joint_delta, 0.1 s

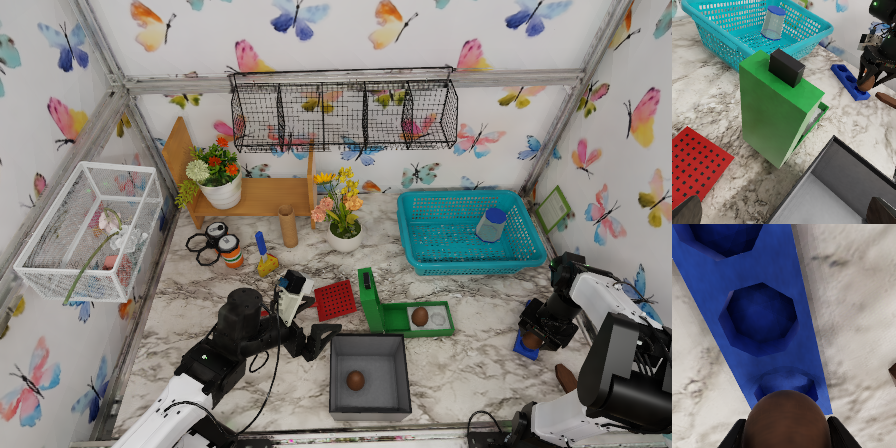R joints -20 86 53 -58 1 25, 217 -393 50, -3 2 -100, -74 -67 1, 42. L joints -30 47 30 -7 29 -6, 214 91 203, 46 -81 -36, -78 -56 28, 91. Camera -132 63 886, 65 -1 -76, -2 -100 -1

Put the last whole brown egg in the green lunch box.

R569463571408501583495 L498493500500500502501
